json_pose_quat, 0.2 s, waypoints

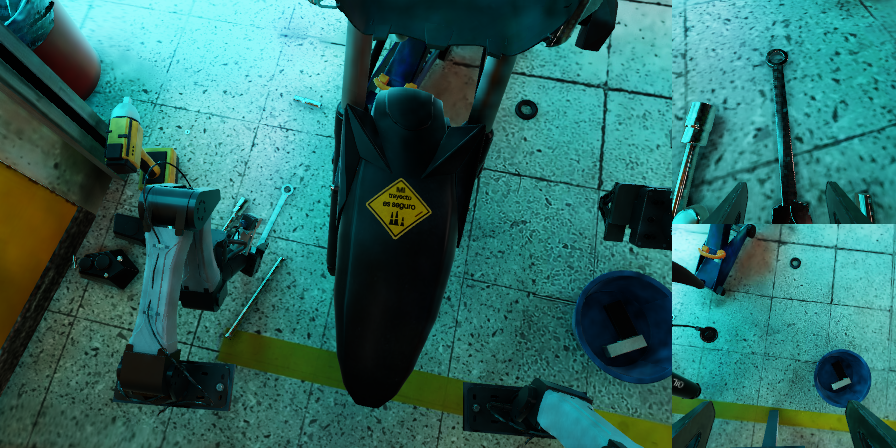R 272 -360 591, 49 -2 -87, -3 -100 0, 92. L 328 247 54, 66 -31 -69, -42 -91 0, 56. Camera 57 -8 1165, 28 5 -96, 7 -100 -3
{"right": {"position": [0.272, -0.360, 0.591], "rotation": [0.006, 0.967, -0.013, 0.256], "gripper": 0.092}, "left": {"position": [0.328, 0.247, 0.054], "rotation": [0.087, 0.897, -0.198, 0.387], "gripper": 0.056}}

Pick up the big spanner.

{"left": {"position": [0.327, 0.244, 0.038], "rotation": [0.085, 0.898, -0.194, 0.385], "gripper": 0.055}}
